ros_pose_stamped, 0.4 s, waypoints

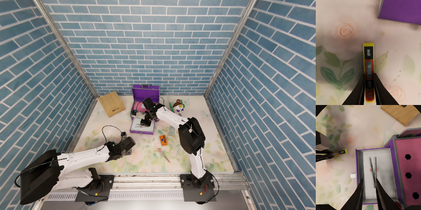R 352 49 105, 7 55 -84, 99 -17 -2, 26. L 194 159 15, 42 4 -91, 10 -100 0, 19. Camera -54 -58 801, 64 -1 -77, -1 -100 1
right_pose: {position: {x: 0.3518, y: 0.0488, z: 0.1053}, orientation: {x: -0.734, y: -0.616, z: -0.213, w: 0.193}}
right_gripper: {position: 0.0261}
left_pose: {position: {x: 0.1943, y: 0.1589, z: 0.0153}, orientation: {x: -0.975, y: -0.048, z: -0.216, w: 0.009}}
left_gripper: {position: 0.0189}

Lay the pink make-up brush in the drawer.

right_pose: {position: {x: 0.2248, y: -0.0490, z: 0.0998}, orientation: {x: -0.874, y: -0.438, z: -0.178, w: 0.109}}
right_gripper: {position: 0.0333}
left_pose: {position: {x: 0.2138, y: 0.1470, z: 0.0825}, orientation: {x: -0.982, y: 0.070, z: -0.178, w: 0.009}}
left_gripper: {position: 0.0070}
